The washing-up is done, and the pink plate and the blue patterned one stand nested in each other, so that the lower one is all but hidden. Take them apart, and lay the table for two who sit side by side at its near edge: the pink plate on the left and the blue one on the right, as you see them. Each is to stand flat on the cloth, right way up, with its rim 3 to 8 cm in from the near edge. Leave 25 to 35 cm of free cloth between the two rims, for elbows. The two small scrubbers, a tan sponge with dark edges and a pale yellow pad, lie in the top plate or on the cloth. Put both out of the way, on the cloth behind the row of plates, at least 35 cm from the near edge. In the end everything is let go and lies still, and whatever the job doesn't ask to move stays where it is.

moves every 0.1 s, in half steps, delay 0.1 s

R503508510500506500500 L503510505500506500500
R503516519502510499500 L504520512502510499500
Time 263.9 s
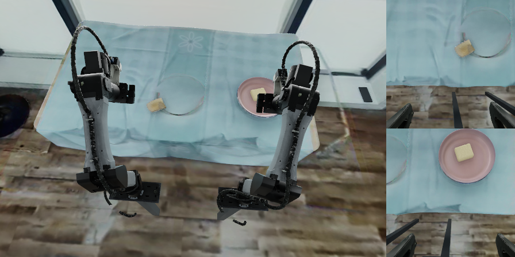C562 R568672362504588548600500492093 L432669373504586551600499493093

R508536541504522498500 L508544525504524498500
R510550558505532497500 L516558535507534496500
R513538554507530496500 L515542533510532497500
R520536564509536495500 L516538539514536497500
R524536571511542494500 L518538547516540496500
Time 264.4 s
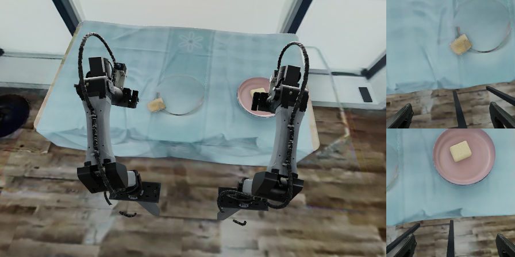C562 R568680368509588546598500481093 L434680376512587547598497480093

R519540567511540494500 L516544544514538497500
R518546569509542495500 L518552547512540496500
R522546572512544496500 L518556552513542495500
R522538568513542495500 L516552548512540496500
R522544568512542494495 L518556547511542494495
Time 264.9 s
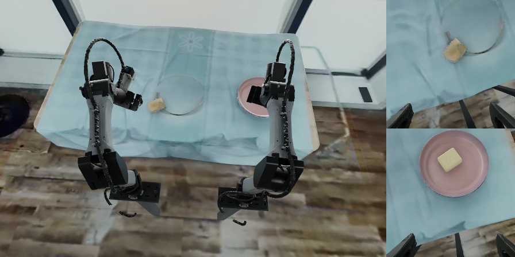C562 R570690380521587545592498460093 L436691383523585547591497460093

R521544570512544494495 L520556548513544495495
R520540564512540494500 L519552542512540494500
R521544566511542494500 L519558542512542494500
R522544568512544494500 L518558543512542494500
R519538562511542492500 L518554538511540494500
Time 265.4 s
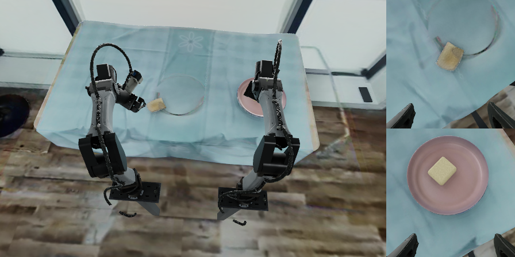C562 R573702392533585541581497441089 L438703390535583543580498440089

R518534569514542493500 L519558537510542493500
R520526573516544492500 L520560539511544492500
R520518569516542492500 L520556535510540493500
R520526569513542491500 L518554535510538493500
R520532564513544491500 L518546535511538492500
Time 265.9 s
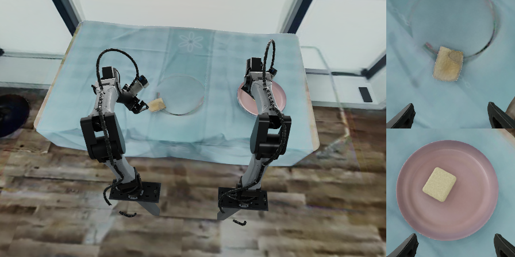C562 R575713404543583534565497424089 L441717397546582535564498423089

R519532558511540490500 L518538535511536492500
R516532548509538491495 L516524530511530492500
R514526536505532493495 L514510522510522493500
R513518529505528493500 L513500516509518491500
R510514520503524492500 L514498513507514492500
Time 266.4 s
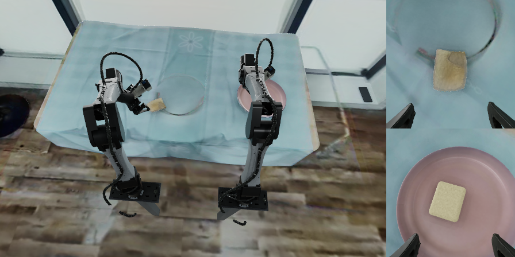C562 R577721416551581529548501412085 L442726402552580530550500413089

R509512513500520491500 L514502509504512491500
R506510508498516492500 L513502507503510492500
R505510506498514492500 L512498505500508491500
R505510504496514493500 L510496506500506491500
R505510506496512493500 L511494503500504491500
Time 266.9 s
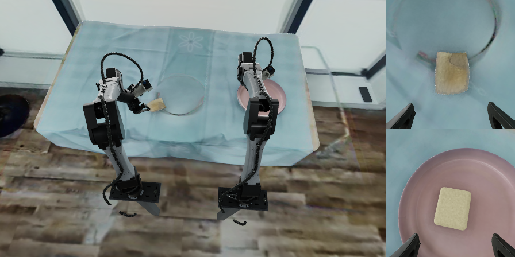C562 R578723420555580526539503408085 L442727403553580529546502411089

R505512506496512493500 L511496499498504492500
R505512502495510491500 L511496499498504492500
R504508498495508491500 L511496499498504492500
R503504494495506491500 L511496499498502492500
R502500495496504493500 L511496499498502492500
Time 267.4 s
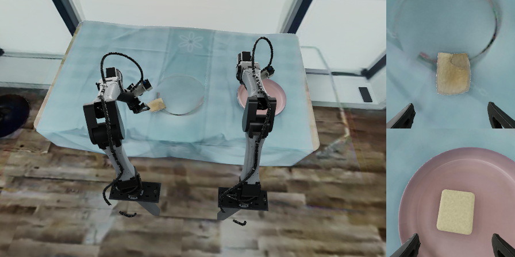C562 R579725422556580523535503406085 L442726404553579530546503411089

R502500495496504493500 L511496499498502492500
R503500496496502493500 L509496500498502492500
R503500496496502493500 L508496498498502492500
R503500496495502494500 L508498498498502492500
R503500496495502494500 L508498498498502492500
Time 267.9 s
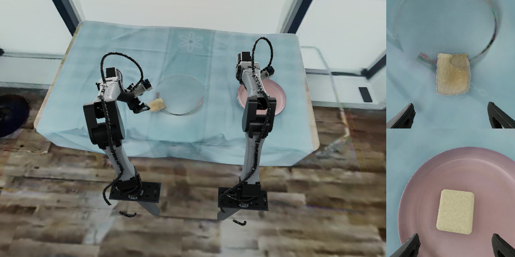C562 R579725422556579523534503406085 L442726404554579530546503411089

R503500496496502493500 L508498498498502492500
R502502495495502494500 L508498498496502493500
R503502494495502494500 L508500498497502495500
R503502494495502494500 L508500498497502495500
R502502495495502494500 L508500498497502495500
R503502494495502494500 L506500499497502495500
R502502495495502494500 L506500499497502495500
R502502495496502493500 L505500497497502495500
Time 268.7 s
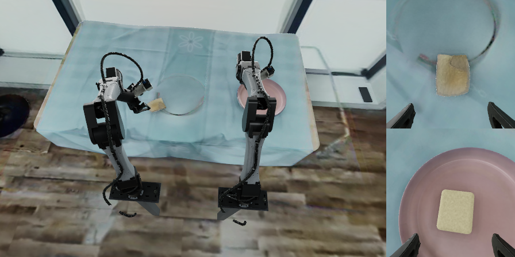C562 R579725422556580523534503406085 L442726404554579530545502411089

R502502495496502493500 L505498497
R502502495496502493500 L504498500
R502502495496502493500 L504498500
R502502495496502493500 L504498500
R502504495495502494500 L505498497
R503504496495502496500 L505498497
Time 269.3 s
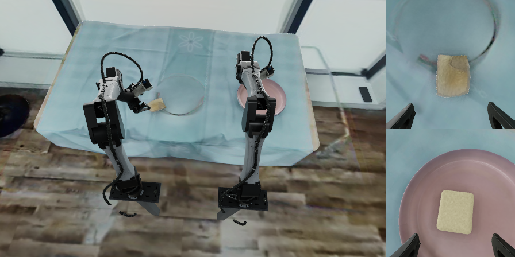C562 R579724422557579523534502406084 L443726404555578530545502411089

R503506496 L505498497
L504500498
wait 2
R508508503 L510508502
R512516505 L516516505
R524540512 L533538512
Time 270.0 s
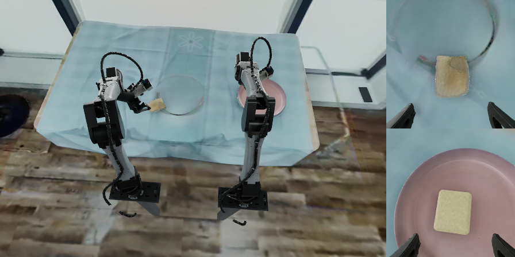C562 R579726421559578521533500406084 L443727404556578529545501411089

R536560517 L545558517
R540576515 L551576516
R544586511497502499500 L543584514
R537580506 L527576513
R526570507 L515568512500494500500
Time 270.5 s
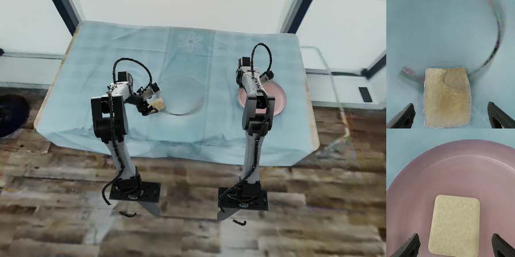C562 R583736424559578520532500405084 L452737406558577526542499409089

R518552504 L507552510501494502500
R513538504 L503540505
R513528502501498502495 L501526502501496502495
R512528496496498502495 L499520498499496503495
R508530494496498505492 L499522494497498504492
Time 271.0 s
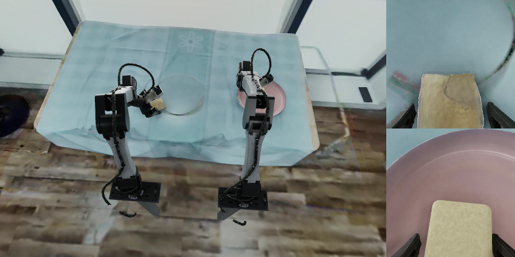C562 R585741425561576522532501405081 L454743408558576529543501410086

R508530494496498505492 L497522490496498505492
R505528493496498505492 L497522490496498505492
R505530493496498505492 L496522488496498505492
R505530493494498505492 L496522488496498505492
R503530494495498507492 L496522488496498505492
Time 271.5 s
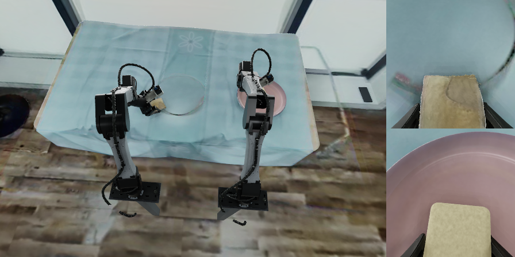C562 R586741425562576522532501405067 L454743409558576529543501410072

R503528494495498507492 L496522488496496505492
R502528495495498507492 L496522488494496505492
R502528495495498507492 L496522488494498505492
R502528495495498507492 L494522489494498505492
R502528495495498507495 L494522489494498505492
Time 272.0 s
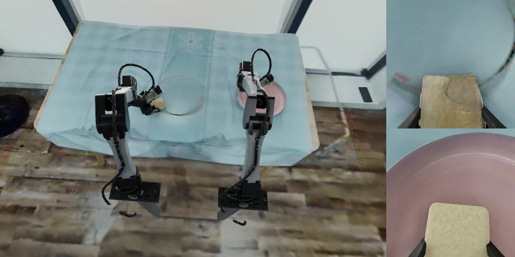C562 R586741425562576521532501405056 L454743409559575529544501410064

R502528495495498507495 L494522489494498505506
R502528495495498507506 L494522489494498505500
R500528496497498506500 L494522489494498505500
R502526495497498506500 L494522489494498505500
R501526493497498506500 L494522489494498505500
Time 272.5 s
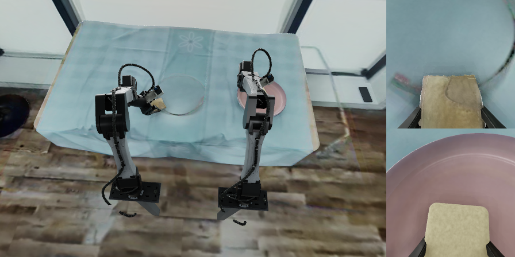C562 R586742425562576522532501405056 L454743409559575529544501410063

R498526492497500506500 L494522489494498505500
R495514491497498506500 L495508494494498505500
R494504489497496506500 L496492500494498505500
R489474488496492505500 L498456513496498505500
R485444488497490504500 L498420526
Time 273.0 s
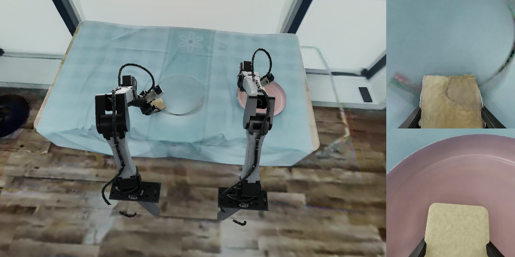C562 R587742425561576522533501406056 L454743409558576528544500410063

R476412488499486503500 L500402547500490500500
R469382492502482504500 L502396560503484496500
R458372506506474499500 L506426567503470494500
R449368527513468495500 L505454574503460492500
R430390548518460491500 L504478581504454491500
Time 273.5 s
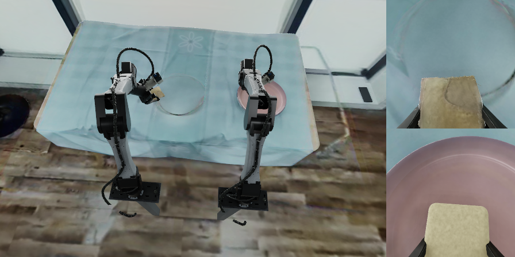C562 R584736423557579523541497409056 L453731418553578533551501414063

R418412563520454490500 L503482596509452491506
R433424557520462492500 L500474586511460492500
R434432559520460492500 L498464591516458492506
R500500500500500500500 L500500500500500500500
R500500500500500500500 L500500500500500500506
